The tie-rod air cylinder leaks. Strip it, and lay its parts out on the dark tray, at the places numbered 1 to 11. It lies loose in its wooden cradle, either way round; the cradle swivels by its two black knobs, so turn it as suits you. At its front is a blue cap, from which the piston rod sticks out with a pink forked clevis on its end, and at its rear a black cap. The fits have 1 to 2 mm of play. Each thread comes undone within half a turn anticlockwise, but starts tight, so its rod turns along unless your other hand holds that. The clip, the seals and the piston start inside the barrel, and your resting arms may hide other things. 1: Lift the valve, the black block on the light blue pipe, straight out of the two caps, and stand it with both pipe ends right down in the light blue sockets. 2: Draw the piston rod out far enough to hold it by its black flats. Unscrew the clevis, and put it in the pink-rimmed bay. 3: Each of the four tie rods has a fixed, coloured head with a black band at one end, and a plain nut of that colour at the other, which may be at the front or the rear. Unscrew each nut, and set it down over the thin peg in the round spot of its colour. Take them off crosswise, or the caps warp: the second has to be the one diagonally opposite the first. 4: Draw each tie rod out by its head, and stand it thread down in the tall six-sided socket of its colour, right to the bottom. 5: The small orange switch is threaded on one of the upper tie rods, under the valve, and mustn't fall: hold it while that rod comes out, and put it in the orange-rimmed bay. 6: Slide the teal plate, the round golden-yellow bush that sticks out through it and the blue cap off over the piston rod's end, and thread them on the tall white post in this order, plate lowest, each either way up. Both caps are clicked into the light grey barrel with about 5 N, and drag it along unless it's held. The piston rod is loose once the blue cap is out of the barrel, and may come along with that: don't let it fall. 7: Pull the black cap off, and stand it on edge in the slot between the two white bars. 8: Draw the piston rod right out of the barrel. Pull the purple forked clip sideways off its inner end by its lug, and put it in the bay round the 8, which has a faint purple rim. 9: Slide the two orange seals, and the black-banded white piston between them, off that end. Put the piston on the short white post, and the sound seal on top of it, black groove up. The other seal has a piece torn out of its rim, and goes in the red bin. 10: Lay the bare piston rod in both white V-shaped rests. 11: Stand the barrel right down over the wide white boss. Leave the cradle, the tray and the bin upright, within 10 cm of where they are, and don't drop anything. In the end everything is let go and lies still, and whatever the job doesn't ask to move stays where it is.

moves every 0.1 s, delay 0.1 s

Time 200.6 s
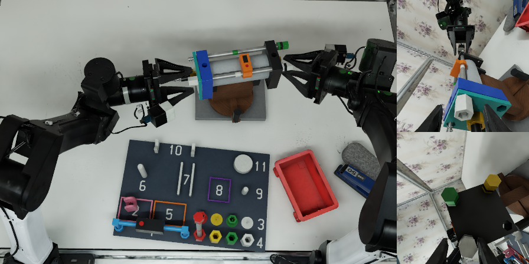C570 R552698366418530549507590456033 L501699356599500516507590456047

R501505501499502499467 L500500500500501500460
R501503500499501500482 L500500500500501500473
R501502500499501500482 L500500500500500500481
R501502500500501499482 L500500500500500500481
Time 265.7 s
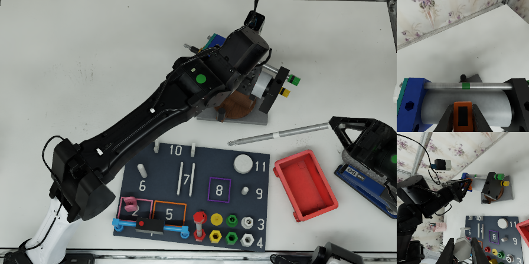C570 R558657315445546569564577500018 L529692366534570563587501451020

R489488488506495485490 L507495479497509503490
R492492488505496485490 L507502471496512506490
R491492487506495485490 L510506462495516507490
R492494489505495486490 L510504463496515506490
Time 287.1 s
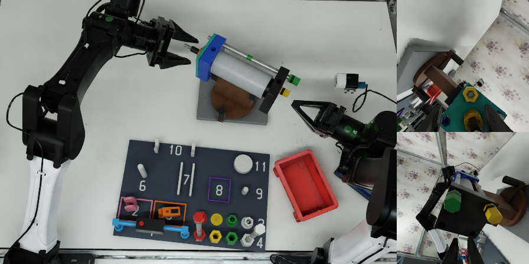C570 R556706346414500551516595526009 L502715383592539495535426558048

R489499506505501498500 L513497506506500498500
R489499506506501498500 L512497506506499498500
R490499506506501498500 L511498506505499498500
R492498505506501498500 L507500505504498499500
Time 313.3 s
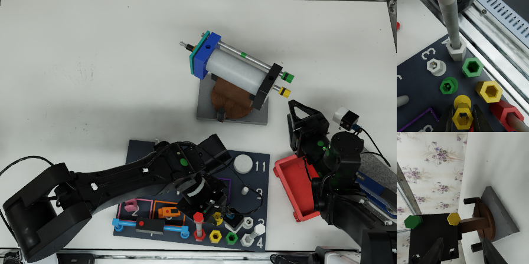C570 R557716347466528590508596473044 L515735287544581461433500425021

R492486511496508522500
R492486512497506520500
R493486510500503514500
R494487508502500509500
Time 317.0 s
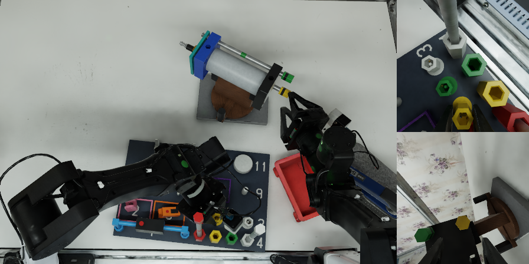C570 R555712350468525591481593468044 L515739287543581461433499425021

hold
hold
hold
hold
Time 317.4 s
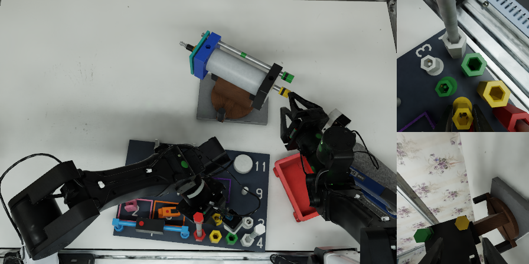C570 R555713350468525591481593467044 L515739287544581461433500426021

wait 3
L500503499
L500506499
L501509499
L502510499
L502508499
L501505499
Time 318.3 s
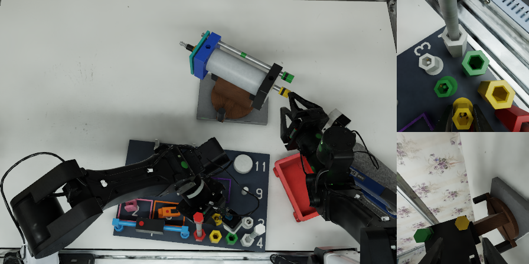C570 R555713350468525591481592467044 L515741287544580460433500426021

L501503499
L500503498
L500503498
L500503498
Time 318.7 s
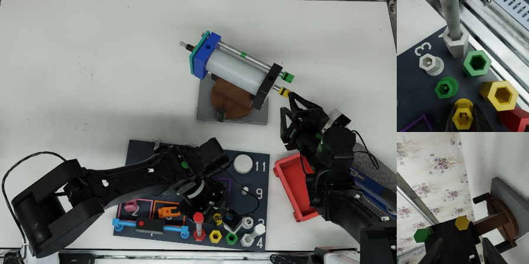C570 R555713350468525591481592467044 L516742288545580461433501426021

L499503498
L499503499
L499502500
L499502500
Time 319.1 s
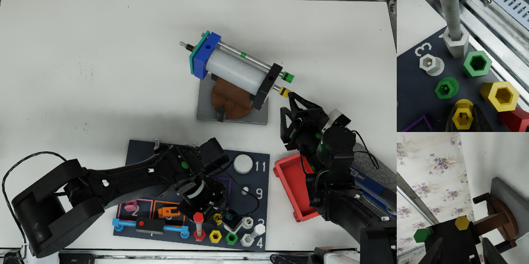C570 R555713350468525591481592467044 L516742288545580460433501425021

L498502500
L498502500
L498502500
L498502500
L499502500
L499502500
L499502501
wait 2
R505500498499496502500 L499501501501501501514
R510500497497493504500 L499501500501501501506
R514499495495490506500 L497494503501500501505
R510497492495487508500 L495485505
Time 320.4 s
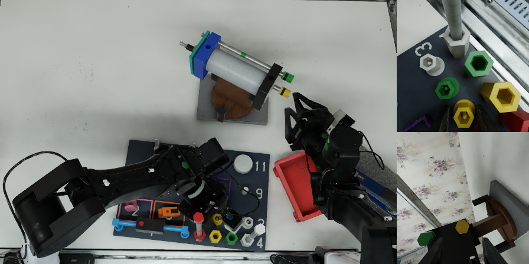C570 R559713350467527591478591465044 L516742288545580460434500425029

R500495492497488506500 L493475507
R493495492499490503500 L491465508
R489495494501492501500 L498465517505501495500
R492494497502494500500 L506465524510501490500
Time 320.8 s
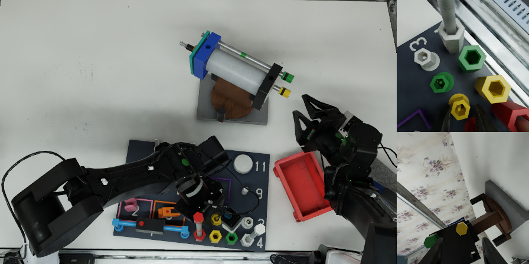C570 R562714349460529587475588459044 L513741288541582460434496425027

R494493498502496499500 L517468532515501485500
R496494499502497499500 L524470539520501481500
R497494499502498499500 L530470546524501478505
R498496500 L533470550526501476505
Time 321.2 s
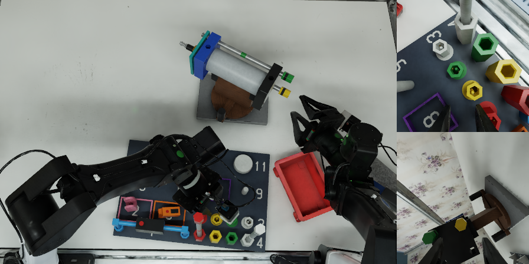C570 R561713348457528586476588459044 L514739295546583467434507425028

R499498500 L533470549527500476516
L532472547528500476514
L529472546528499477526
L529470547528499477520
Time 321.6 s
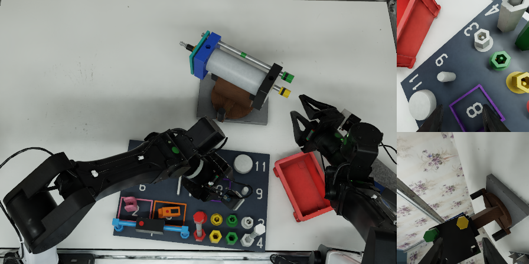C570 R560712348456527586476588460044 L521738307559579484437532429049

L528466547529498477523
L526465547529498477513
L521464545529497478521
L519461545529496478515
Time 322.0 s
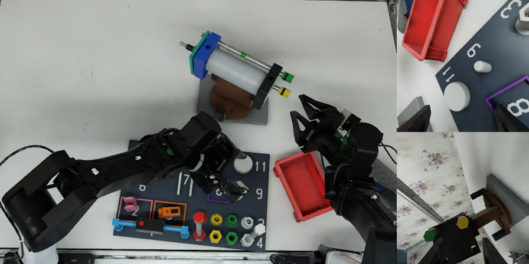C570 R560712348456527586477588460044 L526735317571570502446557438079

L516458544529496478508
L514455542529495478500
L511451540529495479500
L508447539530494479500
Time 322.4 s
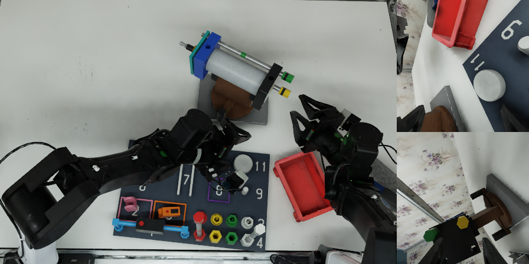C570 R560712348456527586477588460044 L529731328580557519458576450090

L507443538530494479500
L505442536529494479500
L505450528523496482500
L504452524521496484500
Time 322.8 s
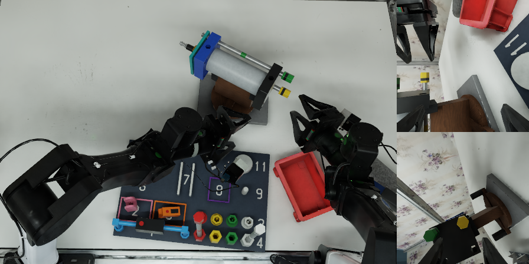C570 R560712348456527586477588460044 L529723337585539535472590466090

L504454521519496485500
L503455520518496486500
L502458518517496487500
L501463514514497489500
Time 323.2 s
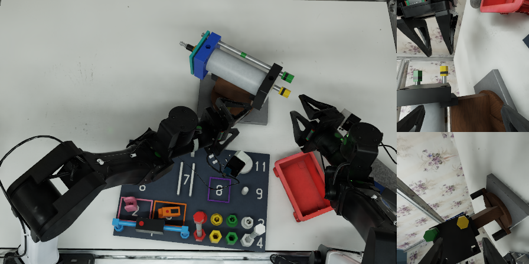C570 R560712348456527586477588460044 L530717341587527542481595477090

L502464513512498490500
L502465512511498490500
L502466513511498490500
L503464513512498490500
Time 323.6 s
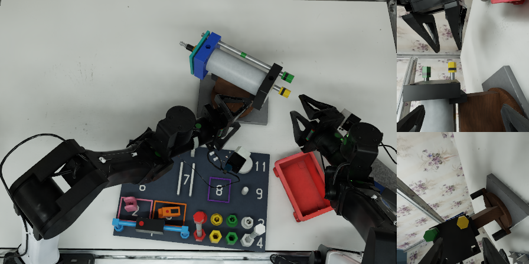C570 R560712348456527586477588460044 L530715344587522545485597482090

L503463513512498490500
L504461512512498490500
L504461511511499490500
L504463510510499491500
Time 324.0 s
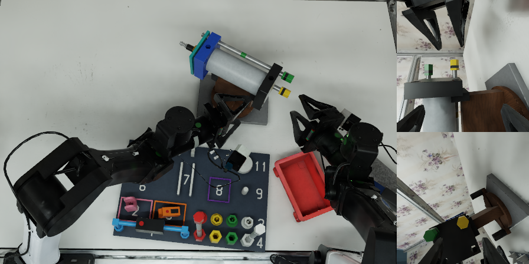C570 R560712348456527586477588460044 L530715345586519547487598485090

L503465508509499491500
L503466508508499492500
L503467507508500492500
L503468507507500492500
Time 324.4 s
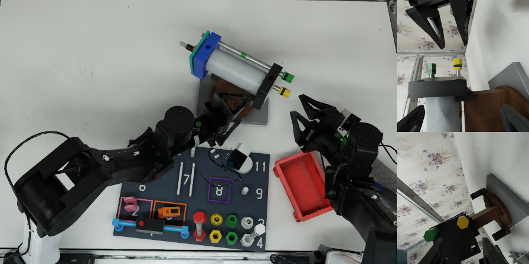C570 R560712348456527586477588460044 L531713346586517548488598487090

L503471506507500493500
L502478503505500495500
L501487500503501497500
L500492499
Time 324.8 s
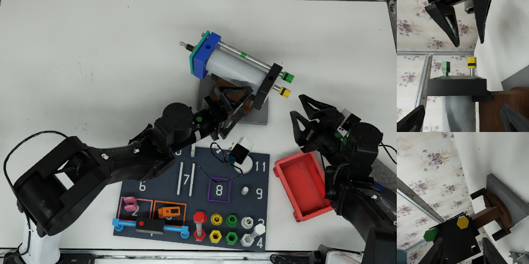C570 R560712348456527586477588460044 L531707348587509549494599492090

L500495499
L500496499
L500496498
L500496499
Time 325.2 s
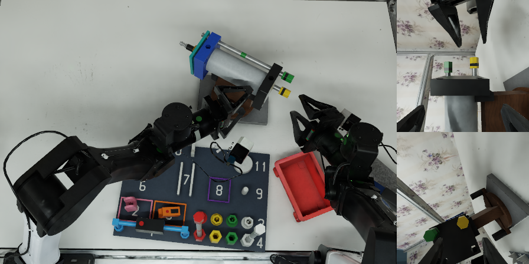C570 R560712348456527586477588460044 L531707348587508549495600492090

L500496499
L500497499
L500497500
hold
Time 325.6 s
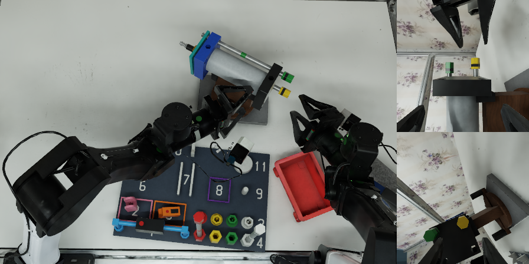C570 R560712348456527586477588460044 L531706347587508548495600493090

hold
hold
hold
R497501504 L504502501498500501500
R494502508 L509502502497500502500
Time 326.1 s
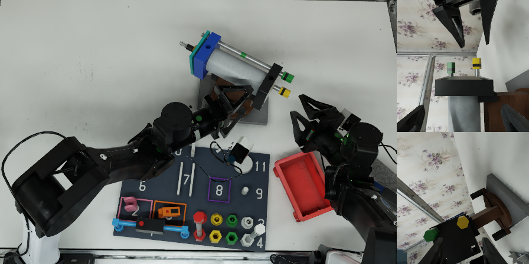C570 R560712348456527586477588460044 L532705347587507548495600493090

R492504511 L508502502497500502500
R494506512 L506505500497500502500
R498504509 L502510499497500503500
R500501506 L501510498497500502500
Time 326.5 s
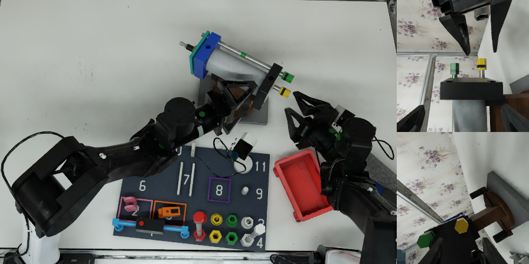C570 R557713351455528585477588459044 L533704349587508548495600493090

R502500504 L501508498
R501501502 L502507498
R501502502 L504507500
R501503501 L506506502
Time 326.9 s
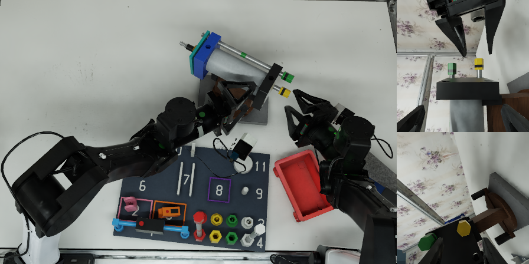C570 R557713352456527585477589460044 L533704349587509548494599492090

R499503503 L508506504
R498503505 L510508505
R496503507 L510513505
R496502508 L510519505497499502500
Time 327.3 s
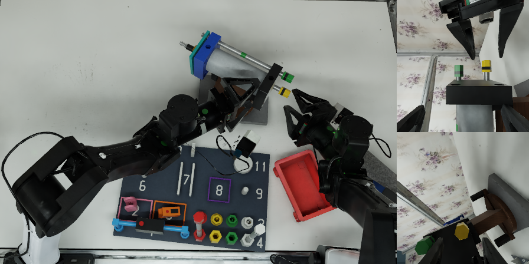C570 R557714353456528585477588459044 L535701349587507548496600493090

R497501508 L510519506497499502500
R497501508 L510517507497499502500
R497501508 L511515507
R496501507 L511513507
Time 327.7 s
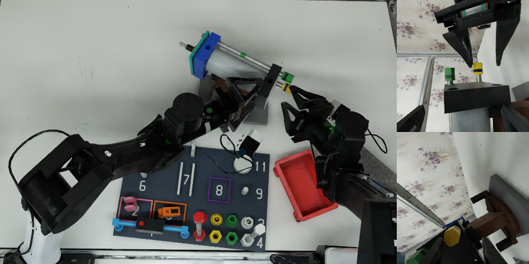C570 R556714356456527585477589460044 L537704351588509547494599492090

R496504506 L512511507
R496507505 L513509507
R497508503 L511508505
R497508500 L508507504
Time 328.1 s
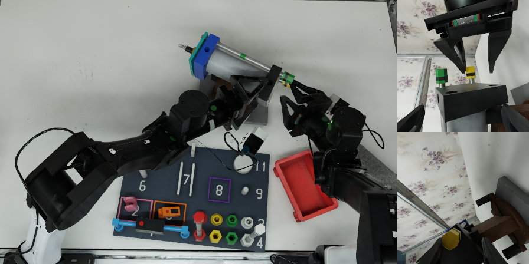C570 R555713359457525587477590463044 L539705352587511547492599491090

R497509497497499501500 L506506502
R498509497497499501500 L506506502
R498509496497499501500 L506506502
R498509496497499500500 L506506502
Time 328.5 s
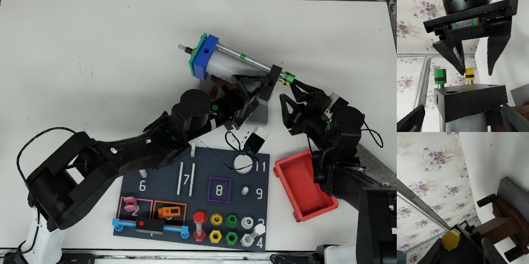C570 R555713359457524587476590463044 L540705352587511548492599490090

R498510496496499500460 L505505501500500499460
R498510495496499500460 L504504500500500499460
R497516493493498500475 L504498502503500497460
R493521489492496501484 L499501503501497498460
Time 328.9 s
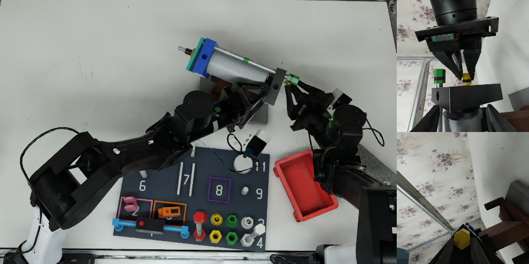C570 R557711361460522589476591466017 L541706351588513546491599490048

R494510492496496500484 L499499503502498498460
R494505494498496500484 L498501503501498498476
R496497498501497500490 L497503503500498499495
R497494500503498499490 L496504504
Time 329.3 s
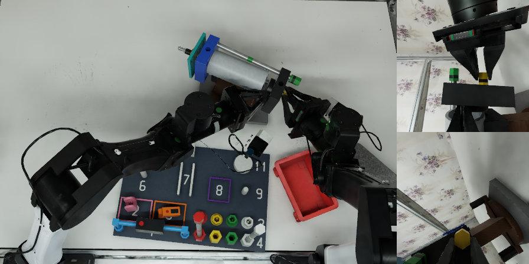C570 R556717358458528586475587459016 L542706351588511546492599491000

R497494500503498499490 L496504504
R497494500503498499490 L496504504
R498494500503498499490 L496504504
R498494500503498499490 L497504503
R498494500503498499490 L497504503
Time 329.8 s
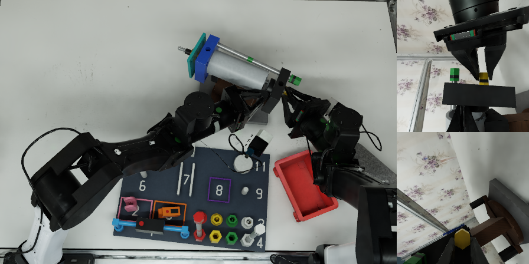C570 R556717358458528586475588459016 L542705351588511546493599491000

R498495500502498499490 L497505503
R498495500 L497505503
R498495500 L497505503
R498496500 L497505503
